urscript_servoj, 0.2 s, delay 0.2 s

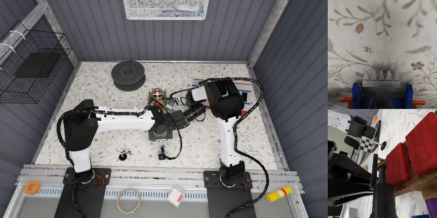R joints 21 126 71 -73 -72 -66, 213 -54 59, -52 82 -25, 50 6 -86, 13. L joints -67 107 76 -53 -14 108, 179 -14 53, 27 1 -96, -10 99 -2, 11. Camera -189 -47 818, 56 3 -83, 3 -100 -1
servoj([0.3656, 2.1993, 1.2394, -1.2666, -1.2528, -1.1600]) # right
rq_move(220) # right
servoj([-1.1741, 1.8687, 1.3298, -0.9262, -0.2426, 1.8782]) # left
rq_move(225) # left

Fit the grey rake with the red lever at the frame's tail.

servoj([0.3634, 2.1986, 1.2325, -1.2473, -1.2551, -1.1442]) # right
rq_move(177) # right
servoj([-1.1751, 1.8743, 1.3307, -0.9441, -0.2502, 1.8781]) # left
rq_move(163) # left
